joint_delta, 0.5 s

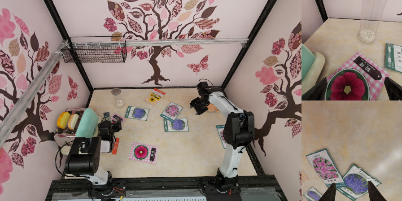R joints 7 114 96 -58 -6 65, 433 -237 104, 22 12 -97, -81 -52 -26, 52. L joints 1 91 21 46 -7 -4, 381 335 68, 90 16 -42, 17 -99 0, 94. Camera -119 67 888, 64 -1 -77, -2 -100 -1

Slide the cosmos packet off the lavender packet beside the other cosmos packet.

R577606626461552313489
